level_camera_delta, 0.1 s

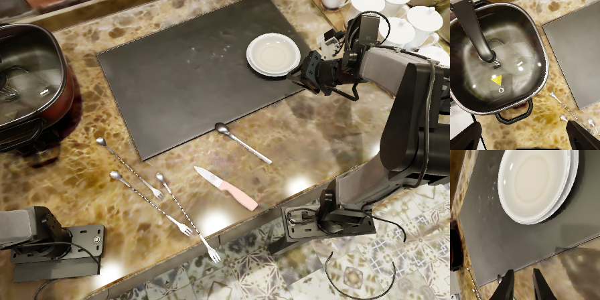R 181 617 477, -56 71 43, 74 66 -11, 22. L -441 398 347, -5 89 45, 100 2 7, 92. Camera 713, 0 91 40, 100 0 0

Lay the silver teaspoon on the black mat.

R465505453510462470500 L500500500
